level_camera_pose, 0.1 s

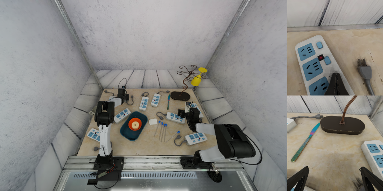R 373 724 453, 6 48 88, 100 -5 -4, 96. L -204 759 658, 3 63 77, 100 0 -4, 0. Camera 801, 0 75 66, 100 0 0
R593681363506548588600495496096 L449690414503563577600500496000

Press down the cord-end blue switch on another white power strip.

L449682414504562578600499495000
